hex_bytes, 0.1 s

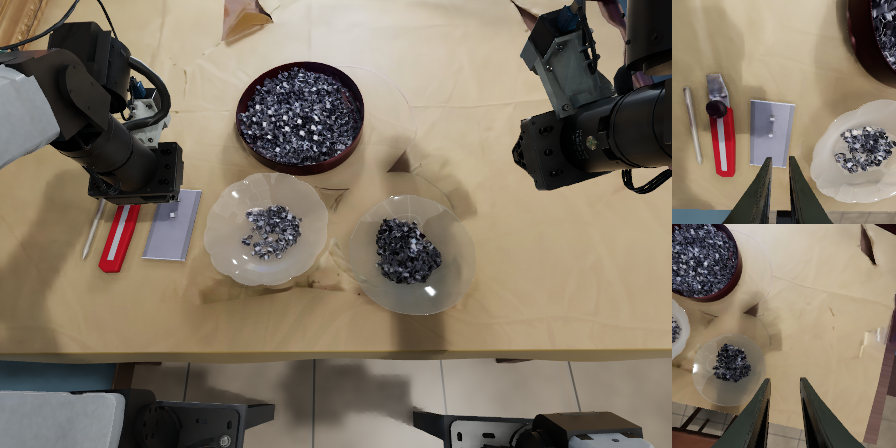R 210 356 241, -6 88 47, 96 -8 28, 32. L -245 471 255, 0 99 15, 100 0 4, 19. Camera 549, -2 92 40, 100 2 0

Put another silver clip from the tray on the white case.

800800800800800800A868318438177FB7FB834CA0
